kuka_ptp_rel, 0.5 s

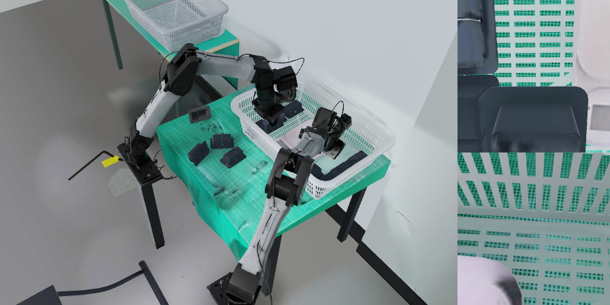R joints 30 153 129 -23 16 15, 600 -21 36, 71 9 -70, 14 -99 1, 0. L joints -20 124 107 -61 -5 -23, 445 158 99, 22 0 -98, 5 -100 1, 34. Camera -263 -656 1124, 37 56 -74, 84 -55 0

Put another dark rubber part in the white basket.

R: PTP_REL {A1 -1.00, A2 -4.34, A3 -3.64, A4 1.48, A5 -0.33, A6 -1.18}
L: PTP_REL {A1 2.43, A2 -1.47, A3 -8.77, A4 8.32, A5 5.48, A6 1.61}
L: GRIP(29.0)
